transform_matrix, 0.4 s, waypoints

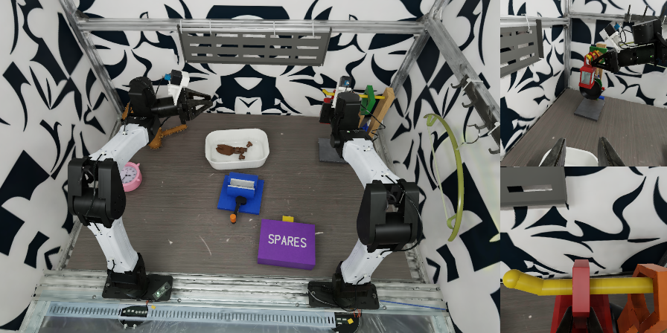R 536 -287 279, 94 -7 -33, -8 -100 -2, 10. L 467 114 338, 28 -96 -2, -96 -28 2, 28. Camera -169 -36 925, 56 2 -82, 4 -100 0
right matrix: 0.328 -0.082 0.941 0.536 -0.045 -0.996 -0.071 -0.287 0.944 -0.019 -0.330 0.279; gripper: 0.010
left matrix: 0.025 -0.960 0.278 0.467 -0.010 -0.278 -0.960 0.114 1.000 0.021 -0.016 0.338; gripper: 0.028

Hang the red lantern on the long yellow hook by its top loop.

right matrix: 0.352 -0.072 0.933 0.532 -0.037 -0.997 -0.063 -0.286 0.935 -0.013 -0.354 0.274; gripper: 0.000
left matrix: 0.027 -0.960 0.278 0.467 -0.010 -0.278 -0.961 0.114 1.000 0.023 -0.017 0.338
